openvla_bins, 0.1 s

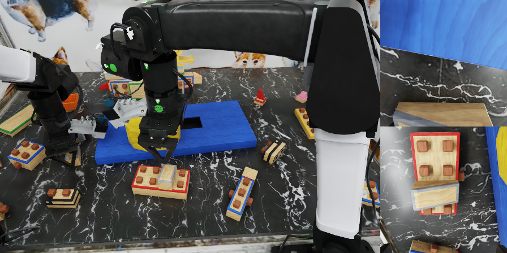R -46 34 501, 1 75 66, 14 -66 74, 83. L -317 73 646, 0 76 65, 35 61 -71, 63. Camera 505, 0 -74 -67

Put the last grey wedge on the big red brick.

135 122 131 128 134 134 231 128 124 125 128 128 128 63
